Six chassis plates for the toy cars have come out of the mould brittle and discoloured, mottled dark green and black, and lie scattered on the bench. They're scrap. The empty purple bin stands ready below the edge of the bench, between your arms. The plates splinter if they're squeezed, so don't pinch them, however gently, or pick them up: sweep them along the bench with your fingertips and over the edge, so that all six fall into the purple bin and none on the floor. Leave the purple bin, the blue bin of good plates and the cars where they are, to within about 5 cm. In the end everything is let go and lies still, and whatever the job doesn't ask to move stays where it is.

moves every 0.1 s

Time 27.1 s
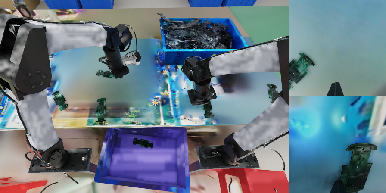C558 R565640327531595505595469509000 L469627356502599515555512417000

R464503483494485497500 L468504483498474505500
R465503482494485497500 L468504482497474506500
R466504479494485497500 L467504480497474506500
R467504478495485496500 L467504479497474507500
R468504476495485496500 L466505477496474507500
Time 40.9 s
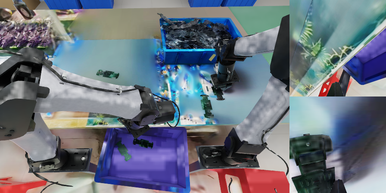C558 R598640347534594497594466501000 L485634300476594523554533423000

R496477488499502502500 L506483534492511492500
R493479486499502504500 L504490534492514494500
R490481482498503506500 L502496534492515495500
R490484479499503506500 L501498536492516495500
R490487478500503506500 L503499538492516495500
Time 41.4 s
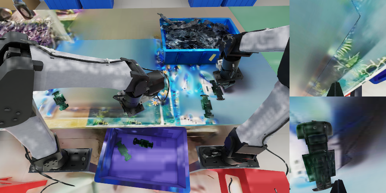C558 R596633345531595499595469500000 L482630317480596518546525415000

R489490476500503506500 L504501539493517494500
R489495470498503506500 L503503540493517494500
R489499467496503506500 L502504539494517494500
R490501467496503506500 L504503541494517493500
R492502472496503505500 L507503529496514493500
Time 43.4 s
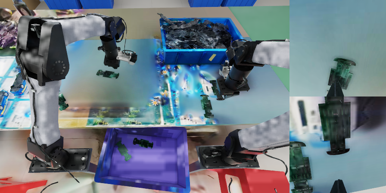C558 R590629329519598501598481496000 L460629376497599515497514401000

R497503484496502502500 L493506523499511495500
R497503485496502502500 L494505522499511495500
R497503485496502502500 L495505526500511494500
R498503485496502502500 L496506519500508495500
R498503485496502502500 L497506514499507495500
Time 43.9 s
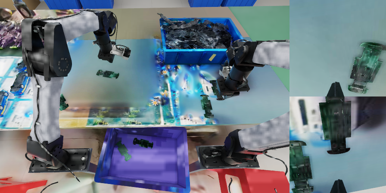C558 R590629329518598501598482496000 L453629387499599517489517402000

R498503485496502501500 L501506511499507495500
R497503486496502501500 L502506512500506495500
R497503486496502501500 L501506510500505495500
R497503486496502502500 L502507508500504495500
R497503486496502502500 L506506505499504495500
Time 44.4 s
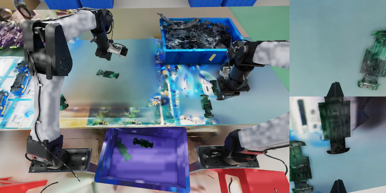C558 R590629329518598501598482495000 L450629391500598518484518403000

R497503486496501501500 L507506506499503494500
R497503486496501501500 L507506507500503494500
R497503486496501501500 L505506507500502494500
R497503486496501501500 L503506507500502495500
R497503486496501501500 L505506507500502495500
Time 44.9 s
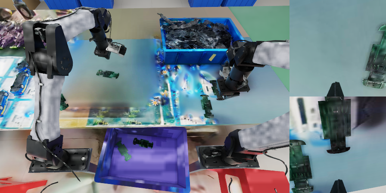C558 R590629328518598500598482495000 L448629393500598520483519403000

R498502487497502501500 L508506504500502495500
R499501491 L509507501499502495500
R499500495 L510507501499502495500
R499501498 L510507501499502495500
R499501498 L510507501499502495500
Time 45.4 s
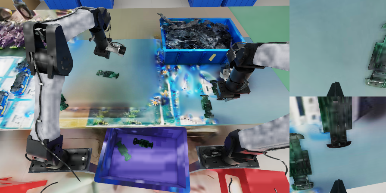C558 R590629326518598498598482494000 L448629394500598520483520404000

R499501498 L510507501499501495500
R499501498 L510506501499501495500
R499501498 L510506501499501495500
R499501498 L510506501499501495500
L510507500499501495500
L510507500499501495500
L508506500499501495500
L508506501499501496500
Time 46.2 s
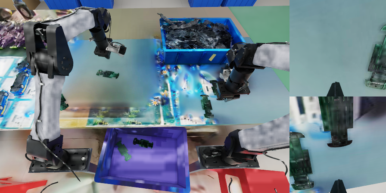C558 R590630325517598498598483494000 L449629394502598519483519403000

L507506501499501496500
L507505501499501496500
L506504500500501496500
L506503501500501496500
L506503501500501497500
L506503501500501497500
L506503501500501497500
L506503501500501497500
L506503501500501497500
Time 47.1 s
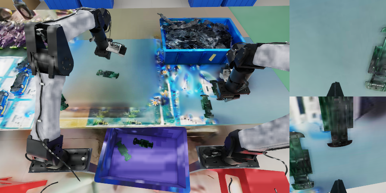C558 R590630325517598498598483494000 L449630394503598519482519403000

L505503501500501497500
L504503501
L503503501
L502503501
L502503502
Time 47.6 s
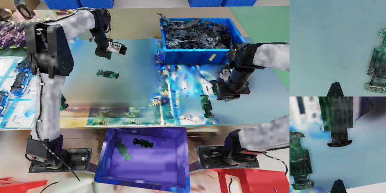C558 R590630325517598498598483494000 L450630393505598518482519403000

L502503502
L502503502
L502502502
L502502502
L501502502
L501502502
L501502502
L501502501
L501502501
L501502501
L501502501
L501502501
L501502501
R502508507502500495500 L502503501
R504515514504500491500 L503503502
R501522515505501486500 L503503502
R499525516504502482500 L503503502
R495526512503502484500 L503502502
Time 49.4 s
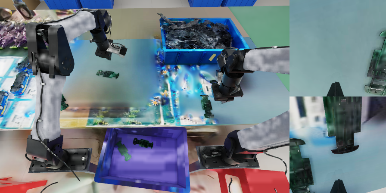C558 R587635326526597499597474494000 L450631393505598517482518403000

R493524510502502487500 L503500503
R490521509502502493500 L503494507505499499500
R487520507501502497500 L504489510507499498500
R485515505500502498500 L504485517513498498500
R482511502499502498500 L503481522518497499500
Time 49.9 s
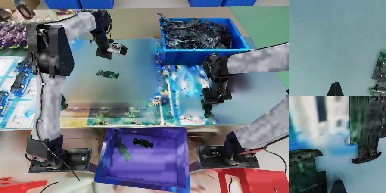C558 R582641327531595498595469493000 L450633395505598520482521404000

R478507504499500498500 L501486514522496498500
R474507507499497499500 L500482510527495498500
R470507506498494500500 L498481500523495499500
R467507504498491501500 L498482500519496500500
R462507501497488501500 L500484502514497500500
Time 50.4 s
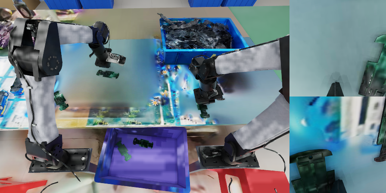C558 R573641328534594502594466501000 L448640388505596529485529406000

R458507499497485501500 L500488498510497501500
R454507497497483501500 L500490497508497501500
R453507496497482501500 L499494492505497502500
R452507493497482501500 L498498485502498503500
R452508492497482501500 L496502479499498504500
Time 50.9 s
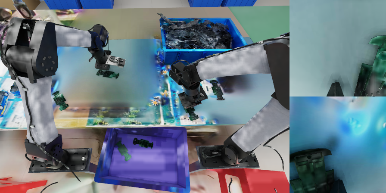C558 R556641326532594510591466525000 L448641387506594534486535407000

R453508488497482501500 L495503474498498504500
R454508486497482501500 L495504470497498504500
R454508483497481501500 L492504466497493504500
R454508481497481500500 L491504463497488504500
R457509477496483500500 L489505458497482503500
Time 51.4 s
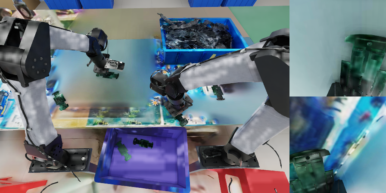C558 R539641319529594518581466549000 L447641380504594535490535407000

R459509473496485500500 L489505455497478503500
R464509468496489499500 L489505450497475503500
R468509463496493498500 L490506447497473503500
R472509461496500498500 L490507443495472503500
R476509461496505498500 L490507440494472504500
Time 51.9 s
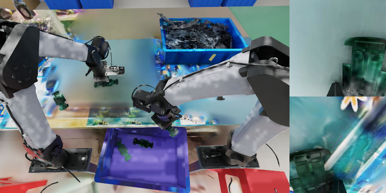C558 R525641307525594522573467560000 L446641366496594535514535408000

R484509470496507497500 L490507450494477504500
R485508469496510496500 L491508446493476504500
R485507467496512494500 L492508441493475504500
R486493474498507493500 L497507437493474504500
R489478484499502493500 L500507437493474504500
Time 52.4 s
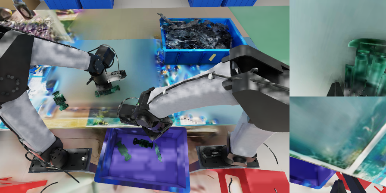C558 R517640296528595517577467555000 L449641353488594533538535414000

R497473496501500493500 L498507447494478503500
R507474510500501497500 L502506448494481503500
R516476519499501501500 L507505446495482503500
R523480529499503503500 L512505444495486503500
R529486535498504504500 L513504445495489503500
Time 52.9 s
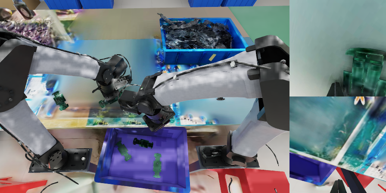C558 R520631303526595516582470550000 L457641341483594531551535422000

R525496526497502501500 L506504455495491502500
R525501522497501500500 L504504457495492502500
R524501523497500501500 L505504455495493502500
R520500521498500502500 L505504457495495502500
R522498526499501503500 L506504455495496501500
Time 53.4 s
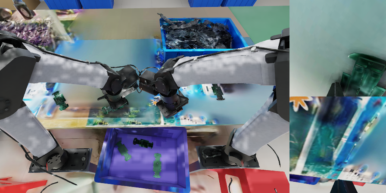C558 R532630313527596509586472543000 L464641331481593531554536424000

R523499527499500503500 L506504454495495501500
R520500523499499503500 L504504457495496501500
R522500525499500503500 L506503457496496500500
R523500526500500504500 L508503458496495500500
R520500523500499503500 L506502462496496500500
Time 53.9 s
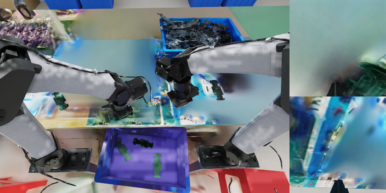C558 R544630322525597504590475536000 L471641320481593531555536425000

R524500524501500503500 L508503461496496501500
R525499525501500504500 L509503461497495501500
R521499522501499504500 L509504465497496501500
R524499525502500503500 L511504465497496501500
R525499526502499503500 L512504465497495501500
